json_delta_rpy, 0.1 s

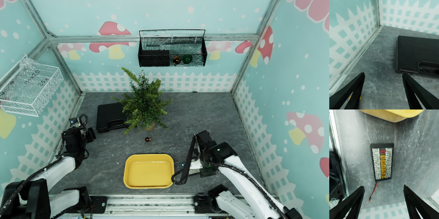R 154 -242 117, 22 4 -97, 96 19 22, 77. L 334 376 116, 83 32 -46, 36 -93 0, 77. Camera -124 -66 873, 63 0 -78, 0 -100 0

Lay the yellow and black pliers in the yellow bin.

{"right": {"grip": 0.87}, "left": {"position": {"x": -7.7, "y": 5.0, "z": 0.9}, "rotation": {"roll": -0.6, "pitch": 1.6, "yaw": 0.5}, "grip": 0.82}}
